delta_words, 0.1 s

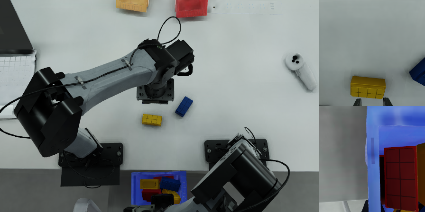R 3 855 -80, -9 98 15, -3 -15 99, 7. L -13 714 234, -3 100 -5, 100 3 -2, 25. Camera 1105, 0 96 29, 100 0 0

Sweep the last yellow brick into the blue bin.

R left 1 up 1 tipaway 1 tipleft 2 close 7 L right 2 down 14 away 7 ccw 1 tipright 1 close 1
